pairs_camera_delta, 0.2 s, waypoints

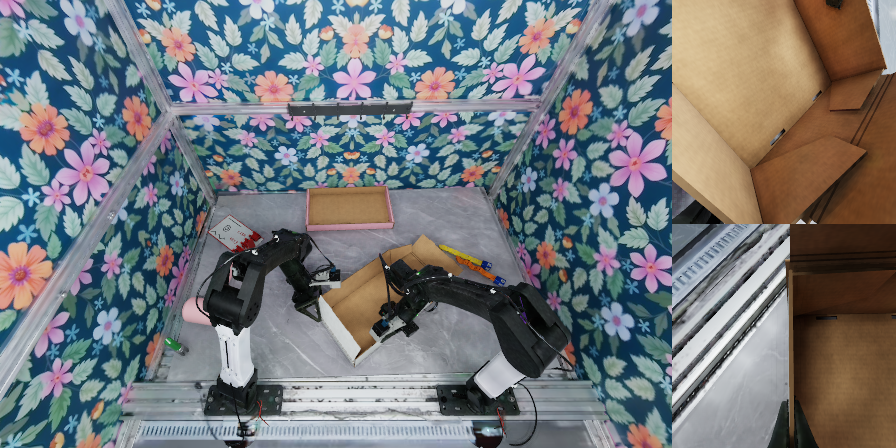R 133 319 826, -50 79 34, -61 -61 51, 4. L -50 252 871, 48 84 24, -5 30 -95, 78. Camera 910, -2 -61 -79

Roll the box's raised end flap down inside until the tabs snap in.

R: position x=-1 y=+0 z=+10 rotation rx=+2.0 ry=+0.1 rz=-0.6 grip=-4 | L: position x=+8 y=-3 z=-17 rotation rx=-9.4 ry=-6.7 rz=-4.8 grip=+1
